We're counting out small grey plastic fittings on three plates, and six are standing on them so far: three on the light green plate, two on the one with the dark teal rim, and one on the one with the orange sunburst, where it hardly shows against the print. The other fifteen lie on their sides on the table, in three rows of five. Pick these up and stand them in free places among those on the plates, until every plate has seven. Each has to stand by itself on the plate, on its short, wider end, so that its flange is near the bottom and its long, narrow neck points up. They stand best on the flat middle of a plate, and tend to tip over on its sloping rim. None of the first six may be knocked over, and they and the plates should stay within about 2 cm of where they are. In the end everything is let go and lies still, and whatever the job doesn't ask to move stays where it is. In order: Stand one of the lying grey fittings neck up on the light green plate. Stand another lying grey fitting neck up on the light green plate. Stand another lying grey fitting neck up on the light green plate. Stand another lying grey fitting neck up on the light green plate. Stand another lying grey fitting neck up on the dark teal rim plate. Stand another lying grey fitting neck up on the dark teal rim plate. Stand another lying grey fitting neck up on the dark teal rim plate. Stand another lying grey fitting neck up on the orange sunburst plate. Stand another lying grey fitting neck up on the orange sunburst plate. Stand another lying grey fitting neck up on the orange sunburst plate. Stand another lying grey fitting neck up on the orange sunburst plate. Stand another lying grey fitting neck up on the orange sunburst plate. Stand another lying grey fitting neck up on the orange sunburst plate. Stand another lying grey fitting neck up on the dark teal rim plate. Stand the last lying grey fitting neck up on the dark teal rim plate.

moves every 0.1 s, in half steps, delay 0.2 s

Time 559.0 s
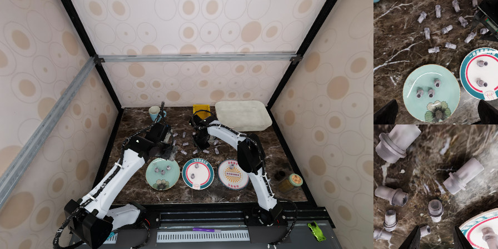C551 R515709366485599499548506412039 L474668343516587547594500466093

R502520504
R501532506496496495500
R501542506495494494500
R499544504495494494500
R499536504496496495500
R497518508
R496510509500498500500
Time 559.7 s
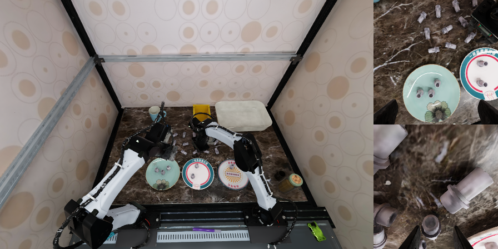C551 R516716366489599495549501413039 L474668343516587547594500466093

R495506511
R496504509
R497502508
R497500508
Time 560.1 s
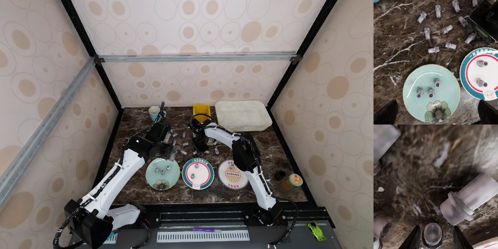C551 R516718366489599494549500413039 L474668343516587547594500466093

R497500508
R497500508
R498500506500498500477
R501502503500498500477
